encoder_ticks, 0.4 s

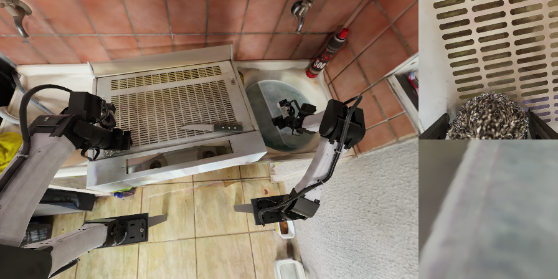R joints -28 146 73 15 -31 -38, 469 -465 -118, 66 24 -72, 33 -94 -1, 83. L joints -7 83 66 -60 0 -1, 295 277 146, 24 -2 -97, -11 -99 0, 85. Camera 47 9 722, 36 -9 -93, -12 -99 5
1726,3706,2879,2216,1692,1611,83,1972,2995,2801,1369,2048,2042,85

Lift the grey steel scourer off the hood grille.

1726,3706,2875,2215,1692,1611,84,1972,2992,2797,1371,2050,2045,73
